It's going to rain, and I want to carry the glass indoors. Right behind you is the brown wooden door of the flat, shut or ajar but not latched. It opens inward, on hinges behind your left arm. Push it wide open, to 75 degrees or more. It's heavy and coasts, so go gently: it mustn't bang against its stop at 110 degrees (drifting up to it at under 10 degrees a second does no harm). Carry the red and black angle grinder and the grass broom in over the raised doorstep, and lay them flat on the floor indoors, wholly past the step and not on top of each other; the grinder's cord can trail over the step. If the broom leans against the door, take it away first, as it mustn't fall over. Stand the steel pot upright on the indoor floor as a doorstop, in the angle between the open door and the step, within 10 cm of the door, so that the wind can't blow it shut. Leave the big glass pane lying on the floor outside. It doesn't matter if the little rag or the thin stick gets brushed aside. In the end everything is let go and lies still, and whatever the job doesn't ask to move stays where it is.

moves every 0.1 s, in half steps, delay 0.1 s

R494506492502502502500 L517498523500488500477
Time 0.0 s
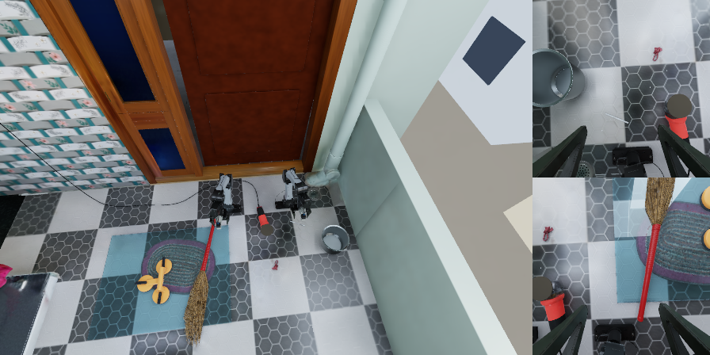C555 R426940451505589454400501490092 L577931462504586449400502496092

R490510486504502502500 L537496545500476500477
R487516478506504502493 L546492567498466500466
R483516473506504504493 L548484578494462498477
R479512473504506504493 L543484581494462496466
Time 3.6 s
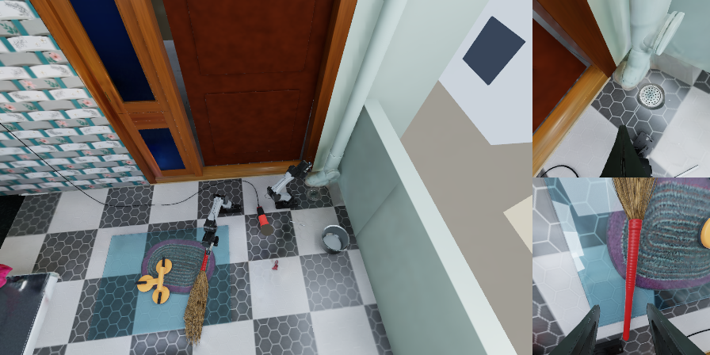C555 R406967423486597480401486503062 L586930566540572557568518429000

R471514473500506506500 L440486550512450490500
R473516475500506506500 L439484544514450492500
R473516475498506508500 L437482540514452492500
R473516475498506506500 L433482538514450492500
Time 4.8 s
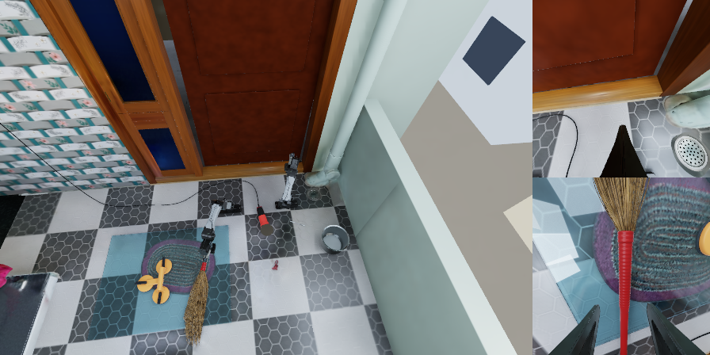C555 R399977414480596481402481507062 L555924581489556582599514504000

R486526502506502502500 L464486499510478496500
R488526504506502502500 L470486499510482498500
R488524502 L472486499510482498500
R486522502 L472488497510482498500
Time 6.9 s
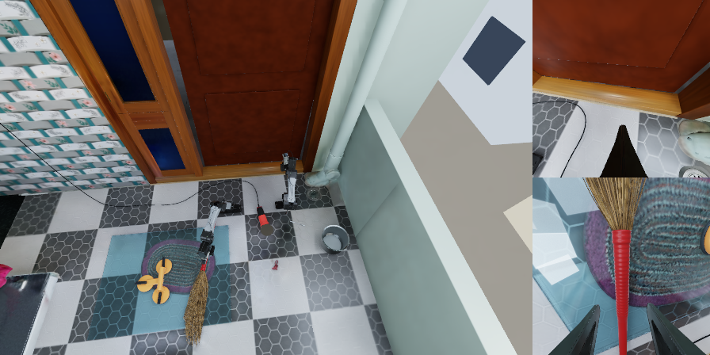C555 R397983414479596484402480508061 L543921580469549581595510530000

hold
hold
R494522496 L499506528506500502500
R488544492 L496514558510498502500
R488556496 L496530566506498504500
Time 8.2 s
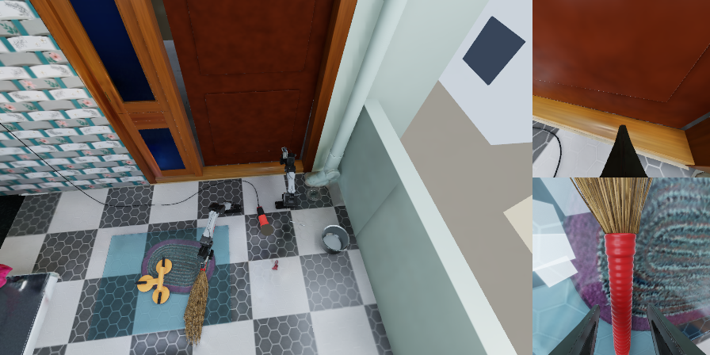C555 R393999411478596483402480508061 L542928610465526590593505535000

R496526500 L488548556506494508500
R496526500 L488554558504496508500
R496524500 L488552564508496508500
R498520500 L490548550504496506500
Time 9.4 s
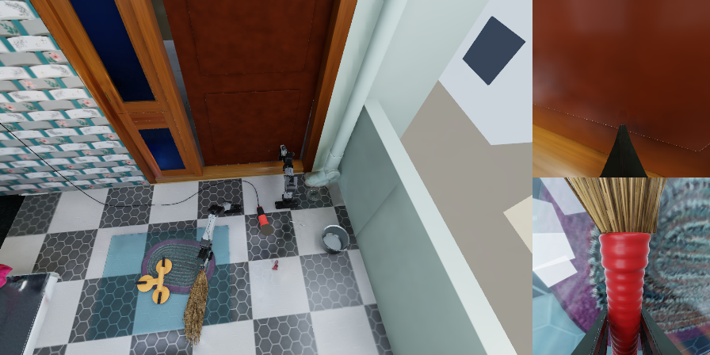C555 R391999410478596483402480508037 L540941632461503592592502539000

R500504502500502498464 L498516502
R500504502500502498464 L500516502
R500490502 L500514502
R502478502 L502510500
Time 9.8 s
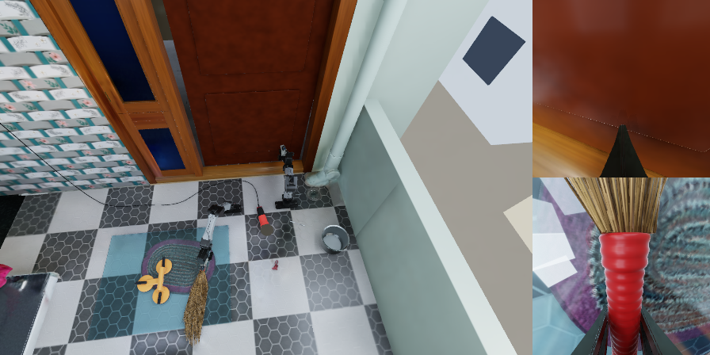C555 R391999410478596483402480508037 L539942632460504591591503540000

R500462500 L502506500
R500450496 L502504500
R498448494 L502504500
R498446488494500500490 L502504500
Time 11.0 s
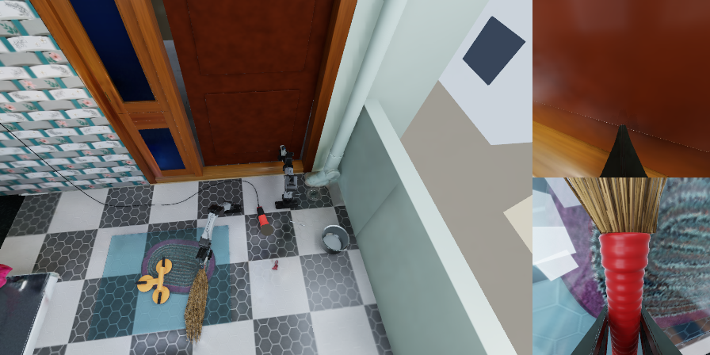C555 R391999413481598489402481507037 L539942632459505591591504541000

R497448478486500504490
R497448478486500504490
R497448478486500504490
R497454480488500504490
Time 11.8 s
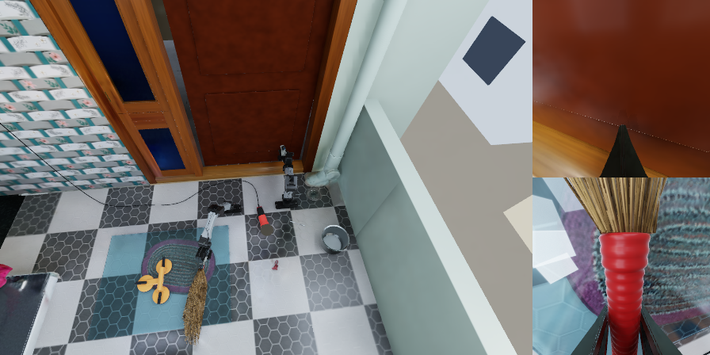C555 R391996410479597486402480508037 L539942632459505591591504541000

R502492496
hold
hold
hold
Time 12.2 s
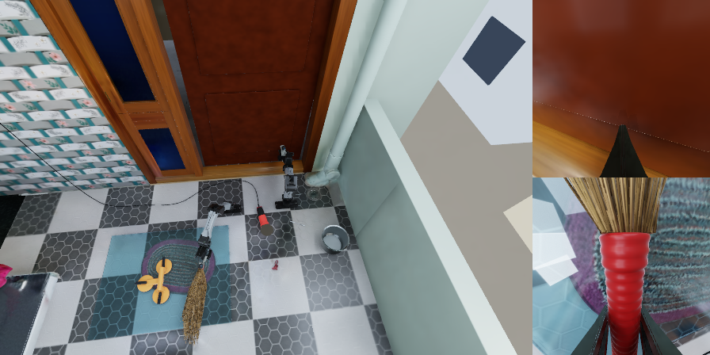C555 R391994410479596484402480508037 L539942632459505591591504541000

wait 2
R522486513500494498490
R543470523500486498490
R561458534500482498490
R575458542500476496490
R577470546502474496490
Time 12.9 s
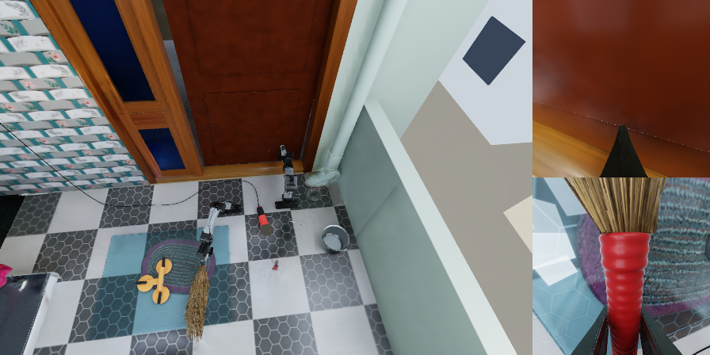C555 R397986413479596479402480503037 L539942632459505591591504541000

R572482550506476494490
R570486554506476496490
R570488554506474496490
R568486554504474496490
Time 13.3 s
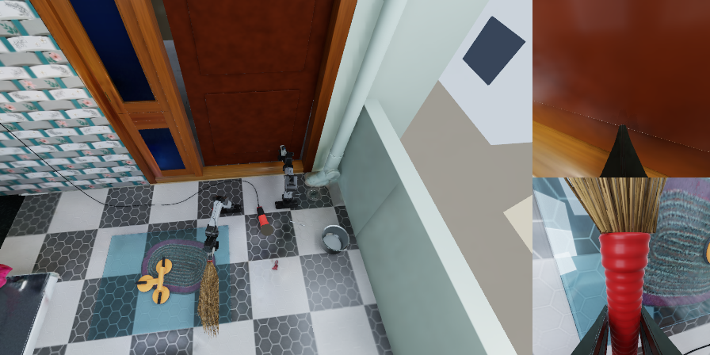C555 R406979418483596476402480493037 L539942632459505591591504541000

R568484552502474496490
R570486556502474496490
R568490556504474496490
R568492556502472496490
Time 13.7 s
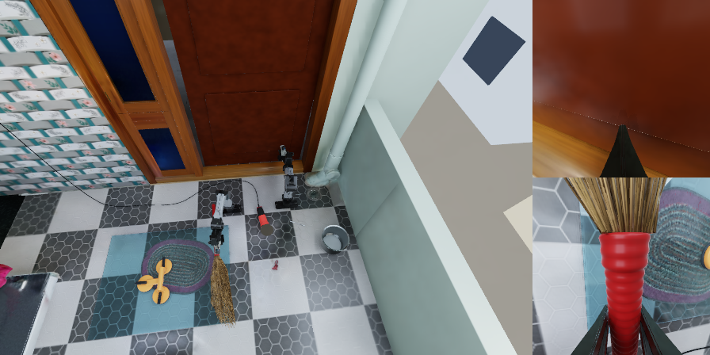C555 R416971425486595471404480481037 L539942632459505591591504541000

R566494556502472496490
R566496556502472496490
R566496556500470496490 L500500502
R566498558500470496490 L500500504
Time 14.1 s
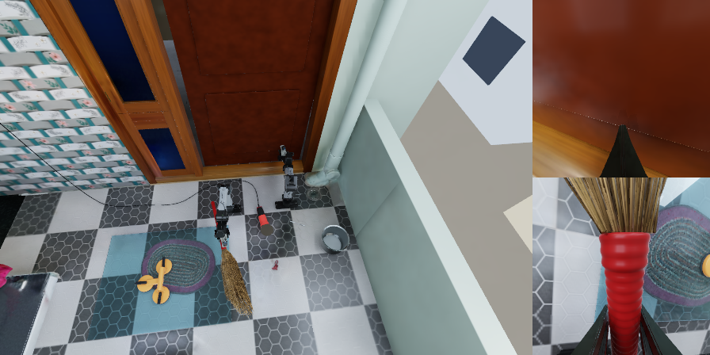C555 R426965433492593464407480469037 L539942632459505591591504541000

R566500558500470496490 L500500506
R566500558500470494490 L498496512
R564502558498468494490 L498492516
R562504558498468496490 L497486522
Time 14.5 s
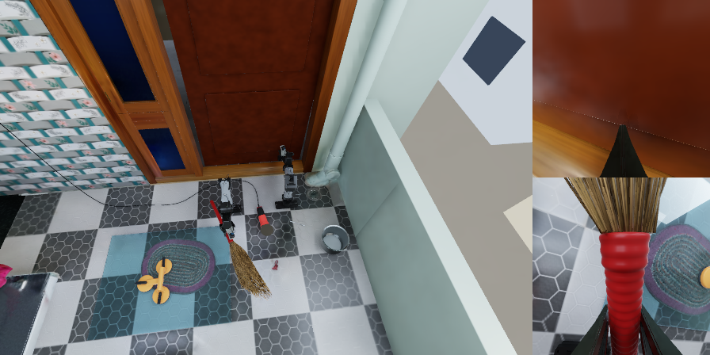C555 R437958442500590456413478455037 L539945634459508591591505541000

R564504558498466496490 L499476524508498498500
R564504558498466494490 L499466528510498498500
R558510554500468494490 L497454528514498498500
R558510554498468494490 L497448530516498498500
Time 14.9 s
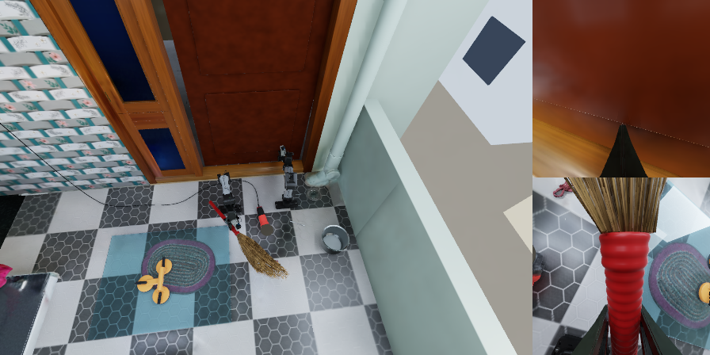C555 R446953449510586450421476444037 L539949636459511590591507541000

R560508556498466496490 L499444532516500498500
R555512548500468496490 L499442530518500499500
R552510550498468494490 L499438534518500499500
R554512554498466494490 L499440542518500499500
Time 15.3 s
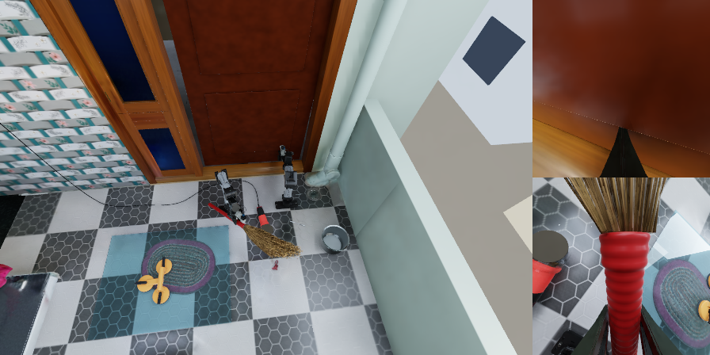C555 R454948457522581446430474433037 L539950638458512590591508541000

R549516544500470496490 L499438542518500499500
R551510546498468494490 L501438548518500499500
R555510548498464494490 L502438554518502499500
R547514537500470496490 L503438548520504499500
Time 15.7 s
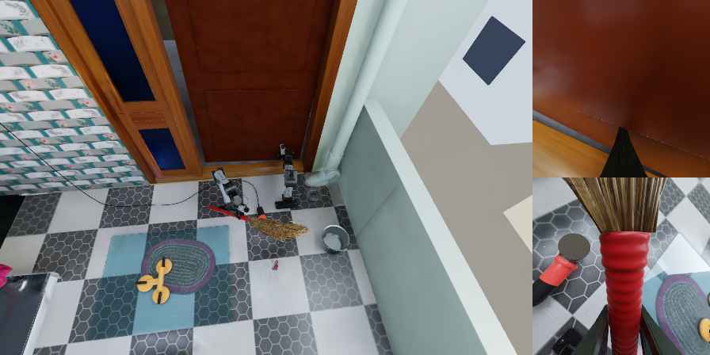C555 R462944467537575445443471423037 L538950641456513589590508543000

R549508542498468494490 L504438550520506499500
R555508546496464494490 L506438554518506499500
R547514535500472496490 L507438544518506499500
R547508539498470494490 L509438546518508499500
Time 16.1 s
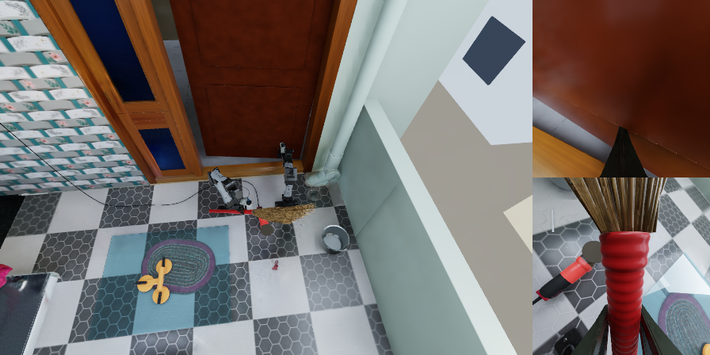C555 R467941473549569447454469417037 L538950646456512589590508543000

R551506546498466492490 L510438550518510499500
R543512535500472496490 L509440540518508499500
R545510539502470494490 L511438542518510499500
R551508548500466494490 L513438546518510499500
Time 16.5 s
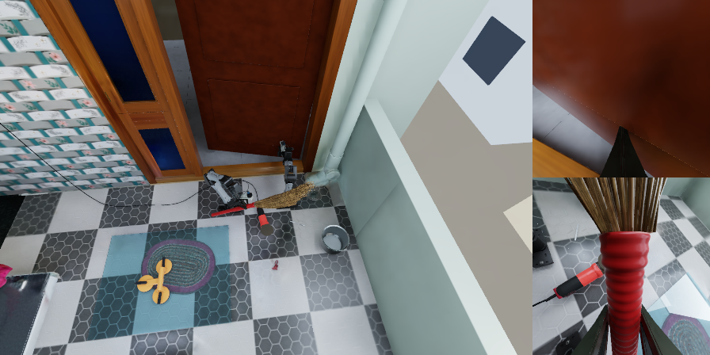C555 R472937481562562452466466412037 L539950650458512590591508541000

R545512539502470496490 L509440540518508499500
R545510545502468494490 L511440542518510499500
R548508554502464494490 L513440546518510499500
R545512543504470496490 L511440540516508498500
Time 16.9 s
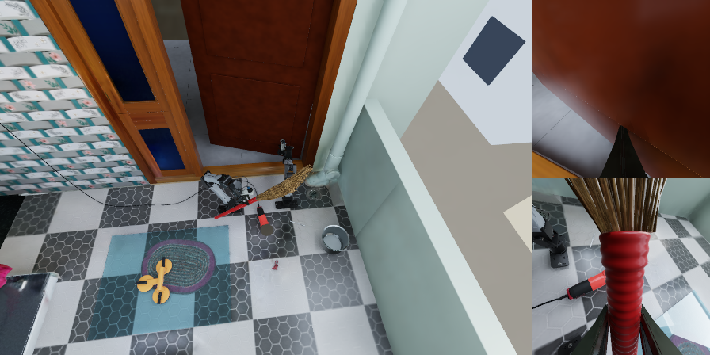C555 R478933490575554463481464409037 L540950656461512591592507539000

R544510549504470496490 L515440542516512498500
R546510557504466494490 L517438545518512499500
R541514545506472496490 L515438540518512499500
R536510549506472496490 L517438545518514499500
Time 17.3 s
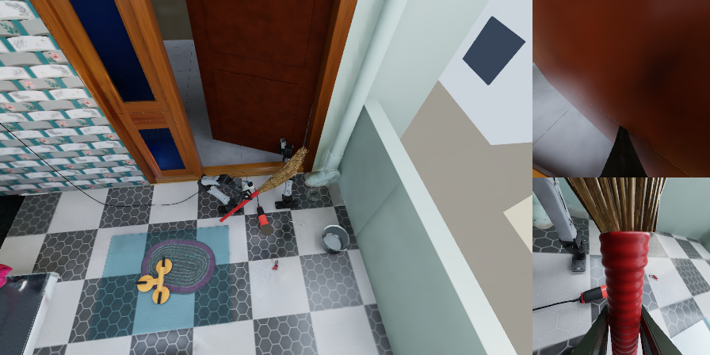C555 R483930498584549476494464407037 L541951659463512592593507537000

R540508561508468496490 L521438547516516498500
R538510553508472498490 L519438543516514498500
R534504555510472496490 L525436545518516499500
R534500563510470492490 L528436549518520499500
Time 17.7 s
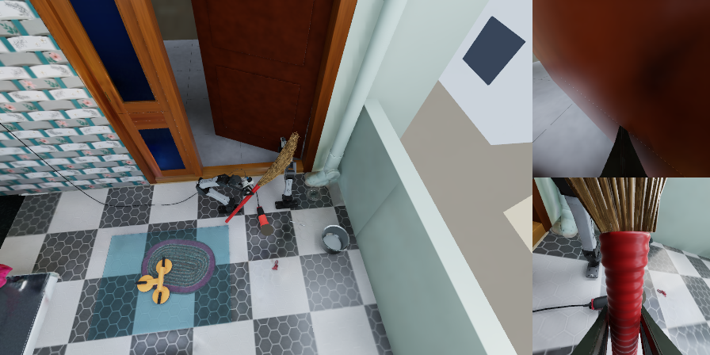C555 R486927506590543490507464407037 L542951663465512593594506534000

R532500557510472494490 L527436545516518500500
R528498563512472494490 L531436547516522500500
R528494567514470494490 L534436551518524501500
R528494559512474494490 L533436547518522501500
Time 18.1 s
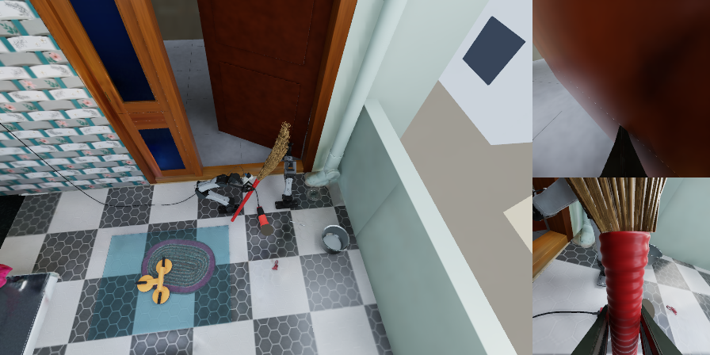C555 R488922516593535506519465408037 L544951668469513594595506531000

R524492561514474496490 L537436547516524500500
R522486571516470494490 L540436549516526500500
R522488565514474496490 L539436543516524500500
R520484569516472496490 L543436545518526501500
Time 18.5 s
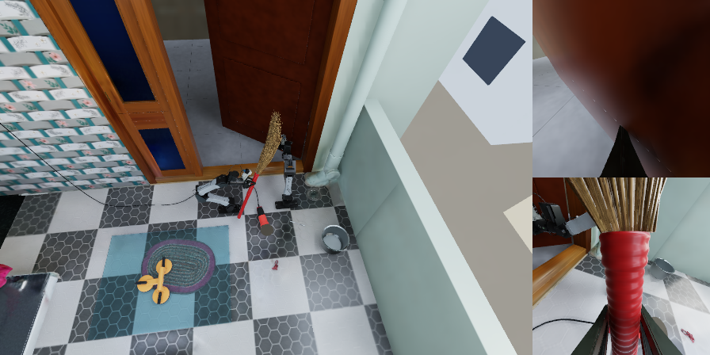C555 R490917526594527523531468410037 L545951672474513596597505526000

R518482573518470497490 L547434547518528501500
R518482567516474496490 L545434541516526500500
R516484573518472501490 L549434544516530500500
R516484581518468503490 L553434544518532501500
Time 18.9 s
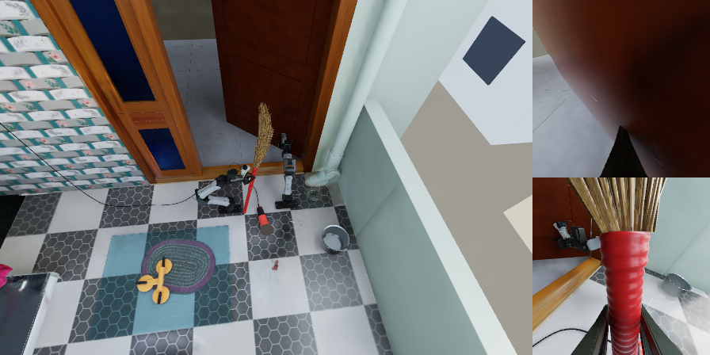C555 R489912536590517539543472414037 L547951677480513597598505520000

R520484573516472502490 L551434540518530501500
R516482577516472502490 L555434540518530501500
R509476582518470501490 L557434542516532500500
R510476576518472501490 L555436538516530500500
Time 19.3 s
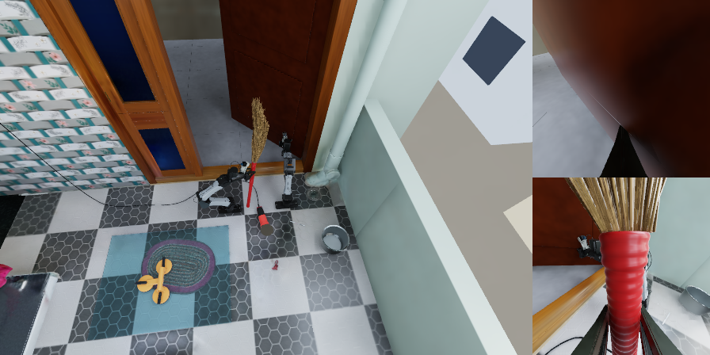C555 R489906549582509557557478421037 L550951682488513598599504511000

R508476576518472503490 L559434536518532501500
R503474584518470505490 L563436536518534501500
R503478582516470504490 L561436534516534500500
R499476584518470505490 L565436534516536500500
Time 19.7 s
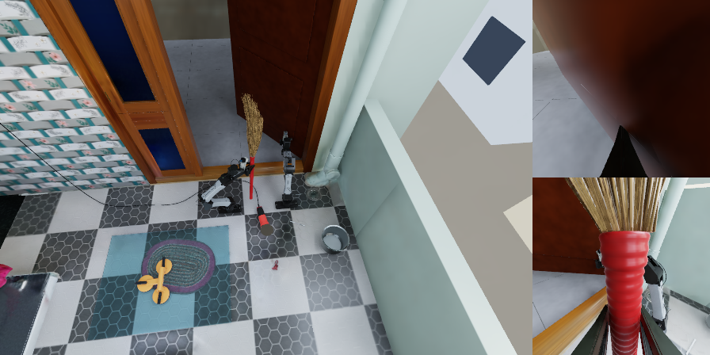C555 R487901559574501568567483428037 L553952686496513599600503504000

R497476586518470505490 L567436534516538498500
R495478584516472506490 L567436530518536499500
R493480586516472506490 L571436528518538501500
R491478586516472506490 L573436528516538500500
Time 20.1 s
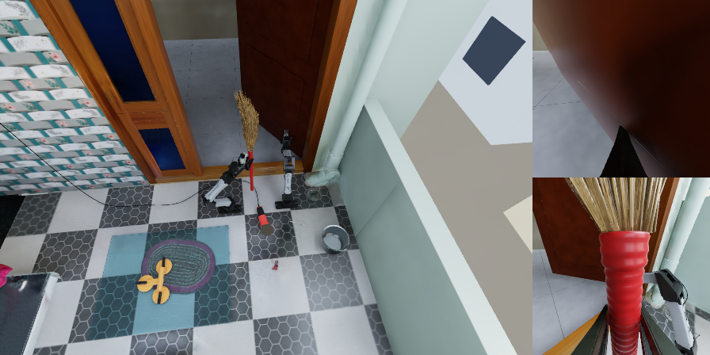C555 R484895570562493578577488438037 L557952690506513599600502494000

R491478584516472506490 L571436524516538500500
R498490562510480506490 L565436518518534501500
R498496556508484506490 L562436514518532501500
R496496552508484506490 L558438512516528500500
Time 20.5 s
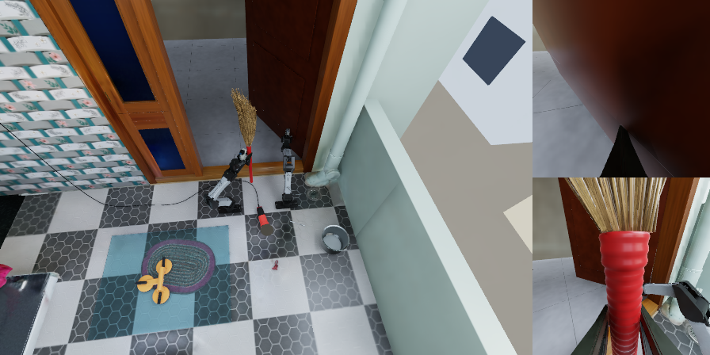C555 R481891581551487585585493448037 L562951693517512598598501482000

R496494552508484504490 L552440514516526500500
R499498548506488504490 L548444511516522500500
R499498544504488504490 L544446509516520500500
R501498540504490504490 L540450507514518502500
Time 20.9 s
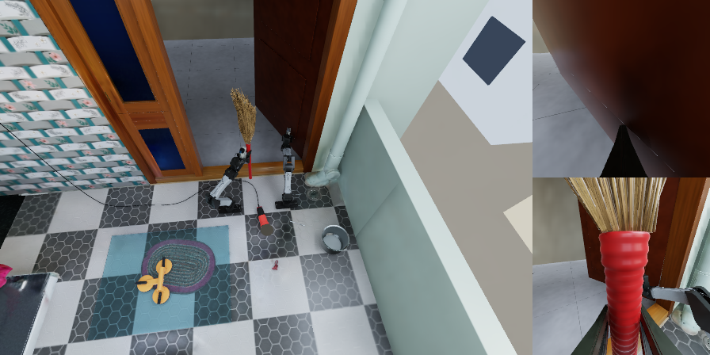C555 R479889586546484587588496453037 L565950695524511596597500476000

R505500538504492504490 L538454509512516502500
R503500538504492504490 L534460509512514502500
R503500538502492504490 L532470509510512502500
R505502536502492504490 L528478509508512502500
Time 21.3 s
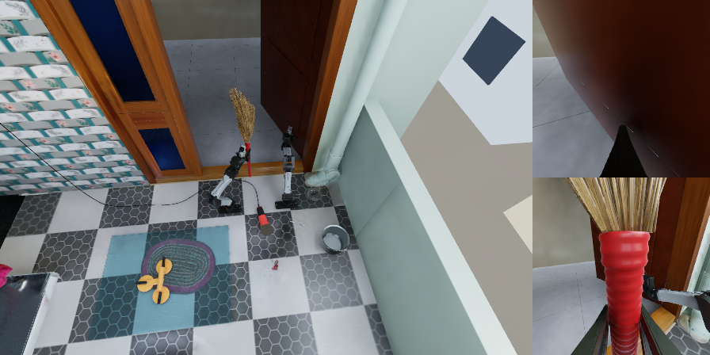C555 R478888589543482589590497456037 L567946695529508595596501471000

R507504530502494502490 L524476509508510502500
R509506526 L522472507508508502500
R509510526 L520472507508506502500
R509512526 L518472507508506502500
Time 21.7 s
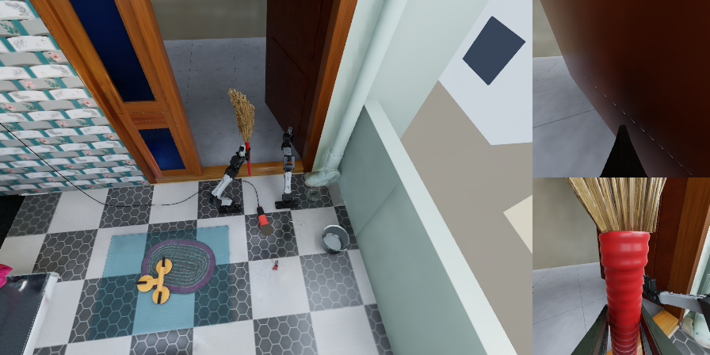C555 R478887590541480589590498457037 L568947696530509595595501469000

R509512526 L518472507508506500500
R509514522496498504490 L516478502506506500500
R506508514 L510488502
R500500504 L504496502
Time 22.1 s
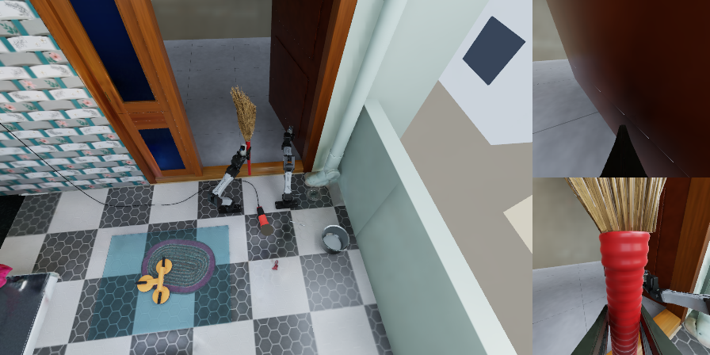C555 R479889593541482590591499458037 L570944696533506594594502467000

hold
R500496498
R500496498
R500496498
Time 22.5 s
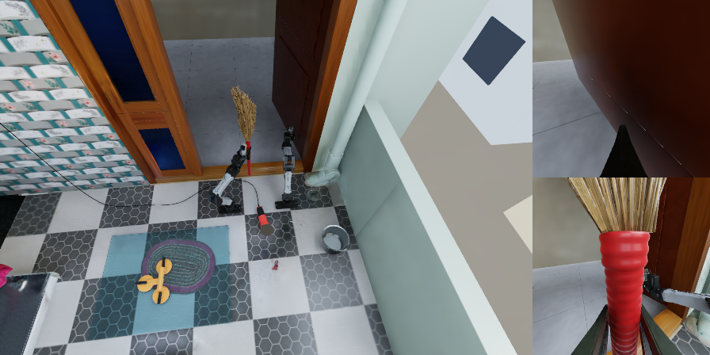C555 R479889594540482590591499459037 L570944697533506594594502466000

R500496498
R500496498
hold
hold
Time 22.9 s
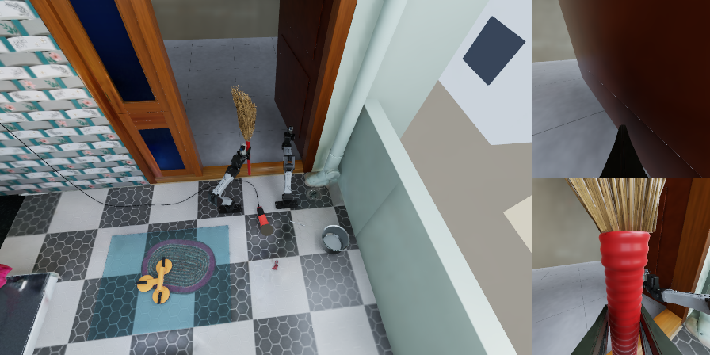C555 R479888593540482590591499459037 L570944697533506594594502466000

hold
hold
hold
hold
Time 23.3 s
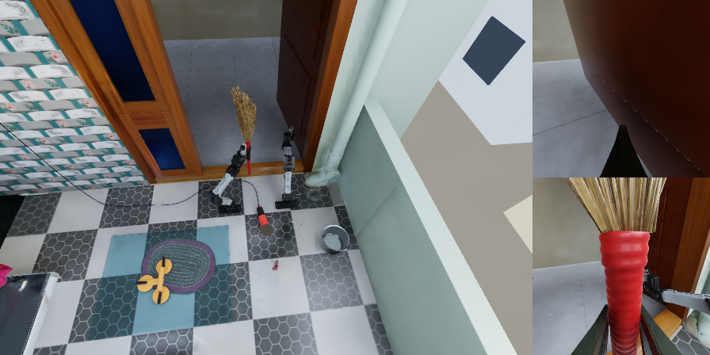C555 R479888593540482590591499459037 L570944697533506594594502466000

hold
hold
hold
hold
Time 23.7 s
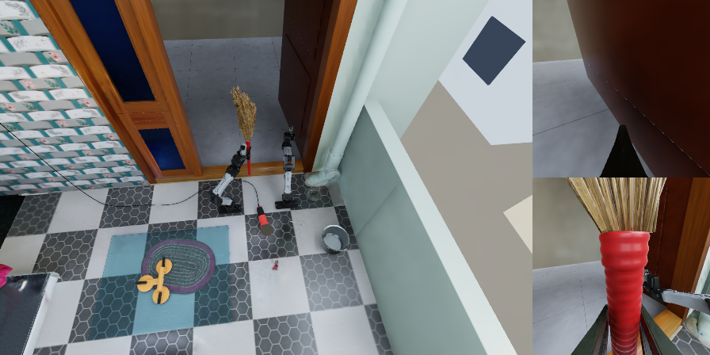C555 R479888593540482590591499459037 L570944697533506594594502466000

hold
hold
hold
hold
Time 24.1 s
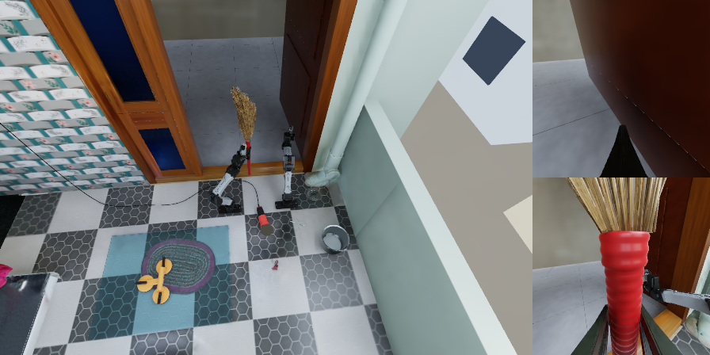C555 R479888593540482590591499459037 L570944697533506594594502466000

hold
hold
hold
hold
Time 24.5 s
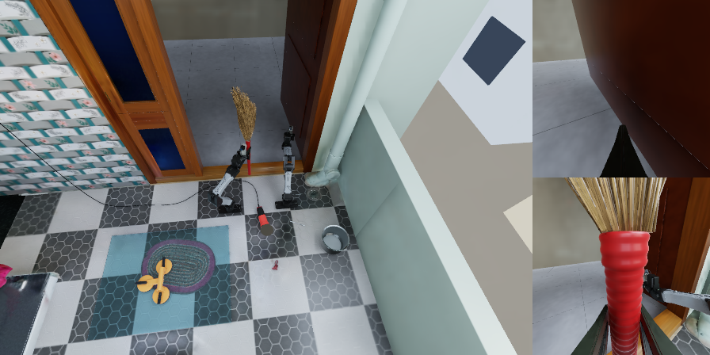C555 R479888593540482590591499459037 L570944697533506594594502466000

hold
hold
hold
hold
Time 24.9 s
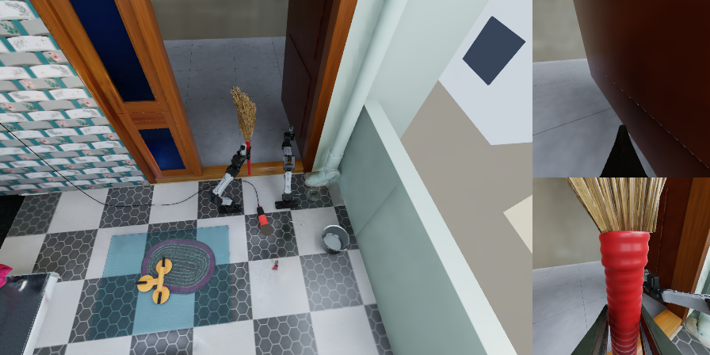C555 R479888593540482590591499459037 L570944697533506594594502466000

hold
hold
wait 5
R491516524490492494490
R485530548478486487490
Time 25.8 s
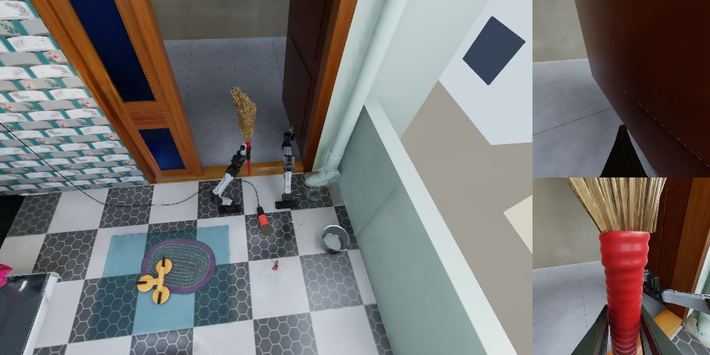C555 R479888594540482590591498459037 L570944697533506594594502466000

R478546569471482481490
R474560579465478477490
R472566577465478475490
R470560573467478473490
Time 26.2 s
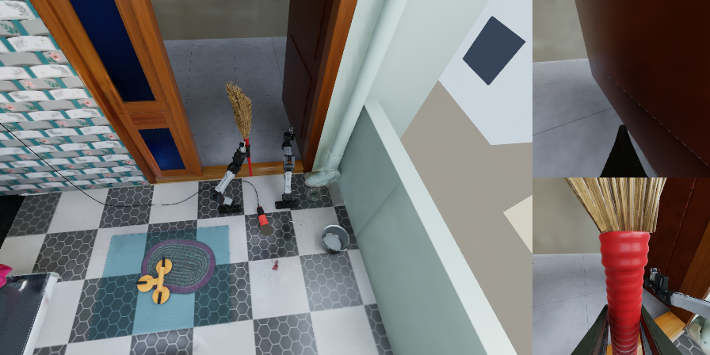C555 R476894603531491595594487468037 L570944697533506594594502466000

R468554569469476471490
R468552567469476469490
R466556567471476469490
R466558567473474471490
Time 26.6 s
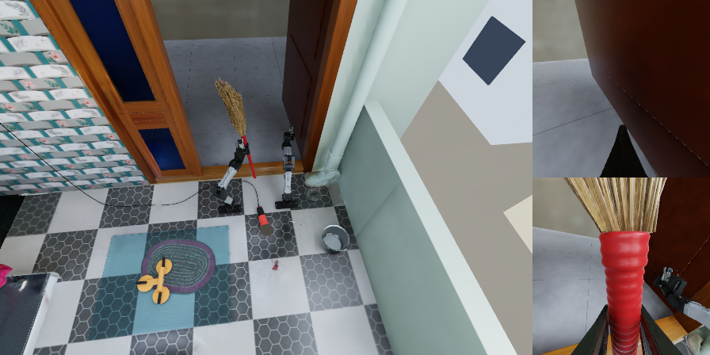C555 R472902614519504598594471483037 L570944697533506594594502466000

R466560567473474471490
R466560565473474471490
R464562563475474471490
R464562563477474471490
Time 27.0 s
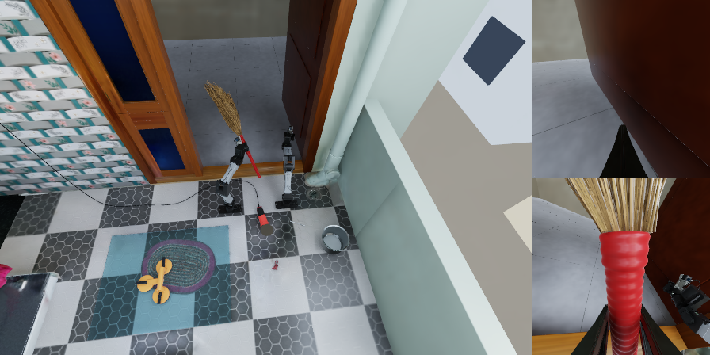C555 R468911625508517598590457500037 L570944697533506594594502466000

R464562561477472473490
R464564561477472473490
R464564559479472473490
R462564559479472473490
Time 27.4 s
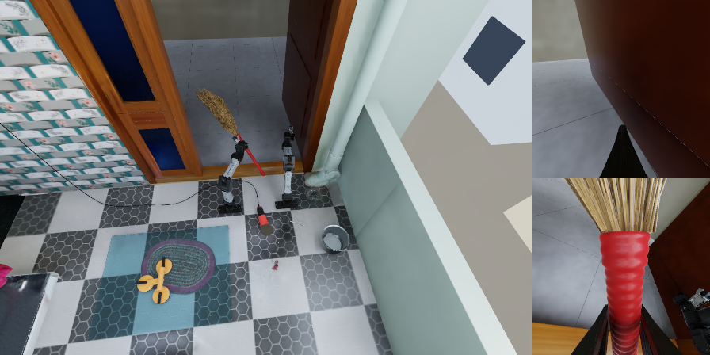C555 R463921636498530595582445519037 L570944697533506594594502466000

R460566557481472475490
R462566557481472475490
R462570555481470477490
R462572555483470477490
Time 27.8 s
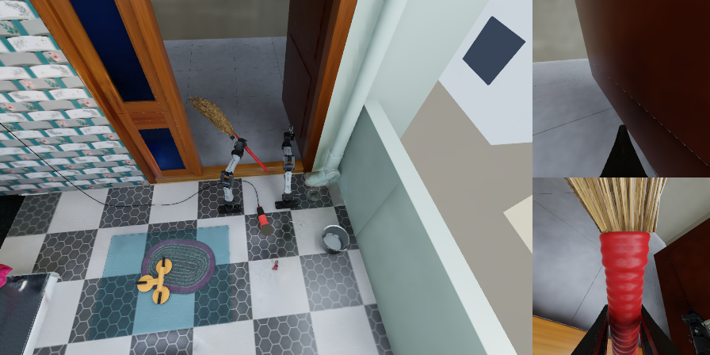C555 R459929645491539592572439533037 L570944697533506594594502466000

R460572553483470477490
R458574551483470477490
R458574551485470480490
R460572549485470480490
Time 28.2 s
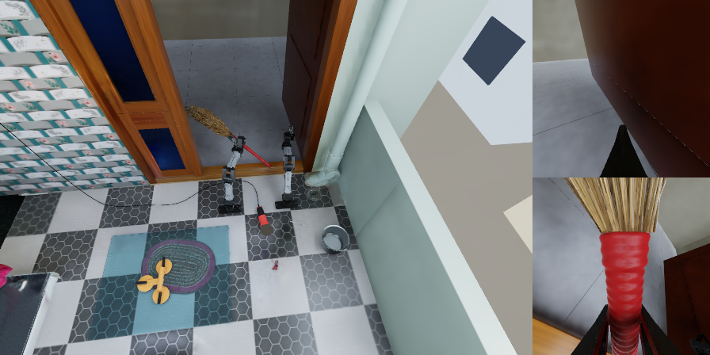C555 R455939655485549586559435547037 L570944697533506594594502466000

R460576549485470480490
R458578549487470480490
R459578545487472482490
R459582541487472482490
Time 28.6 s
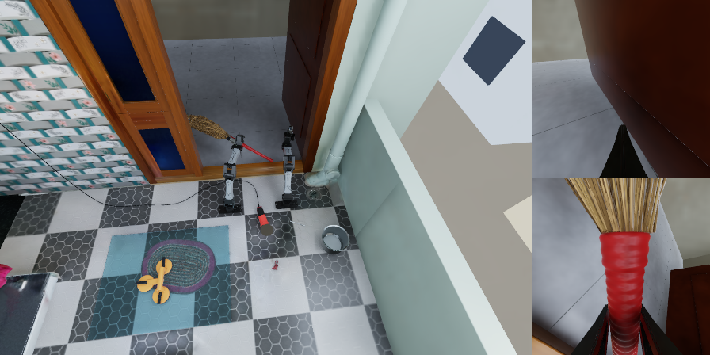C555 R450949664480556580545432558037 L570944697533506594594502466000

R461582541487472484490
R463582539487474484490
R461586539489474484490
R461588537489474484490
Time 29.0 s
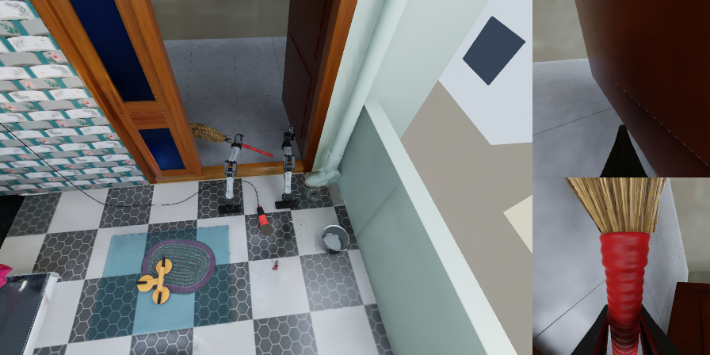C555 R445960672476562575531432567037 L570944697533506594594502466000

R461588535489474484490
R463592533489474484490
R463594531489474484490
R463592527491476484490
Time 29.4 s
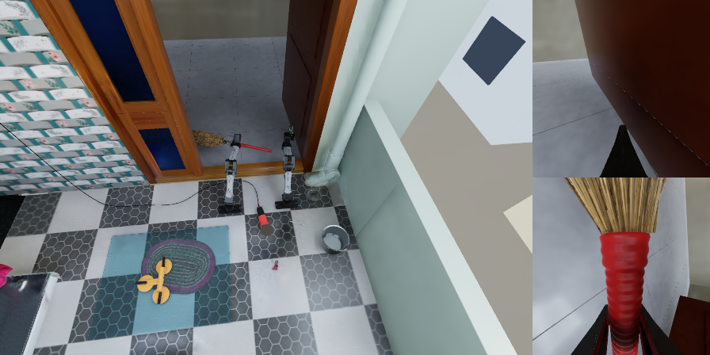C555 R440972681473568569514432572037 L570944697533506594594502466000

R463596525490476486490
R461598521490476486490
R463596519490476486490
R470602513490480488490
